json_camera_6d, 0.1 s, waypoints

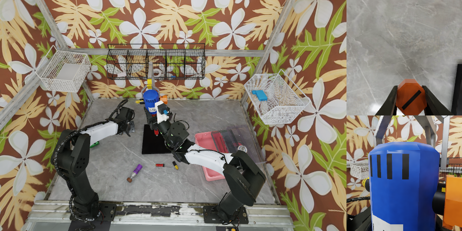R -93 -41 708, -53 -79 30, 83 -42 36, 62. L -281 79 987, -14 12 98, 97 -17 16, 36. Camera 871, 0 -64 -77
{"right": {"position": [-0.093, -0.041, 0.708], "rotation": [0.161, -0.439, -0.884, 0.832, -0.421, 0.361], "gripper": 0.062}, "left": {"position": [-0.281, 0.079, 0.987], "rotation": [-0.182, -0.979, 0.094, 0.973, -0.166, 0.158], "gripper": 0.036}}

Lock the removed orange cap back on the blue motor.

{"right": {"position": [-0.093, -0.041, 0.708], "rotation": [0.163, -0.438, -0.884, 0.834, -0.418, 0.361], "gripper": 0.050}, "left": {"position": [-0.265, 0.061, 0.945], "rotation": [-0.380, -0.917, 0.119, 0.924, -0.382, 0.007], "gripper": 0.024}}
